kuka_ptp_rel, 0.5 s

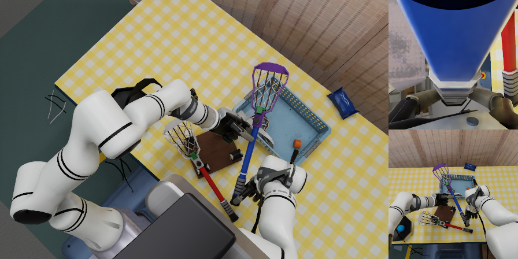R joints 119 -71 -31 -67 -3 -55 21, 299 -107 183, -84 30 -45, 46 -4 -89, 28, tips -10 75 128, -9 127 135, -15 89 80, -33 88 75, -52 93 72. L joints -124 -70 47 -86 98 37 165, 452 -27 260, 8 -100 4, 47 1 -88, 20, tips -7 80 128, -5 125 136, 5 90 80, 22 91 75, 41 97 72. Camera 210 -18 1110, 17 16 -97, 67 -74 0

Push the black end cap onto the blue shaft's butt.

R: PTP_REL {A1 -0.69, A2 -1.71, A3 0.43, A4 5.93, A5 0.12, A6 -4.12, A7 0.14}
R: GRIP(0.0)
L: GRIP(0.0)
L: SET_index({index_x 0.0, index_y 0.9, index_z 0.3})
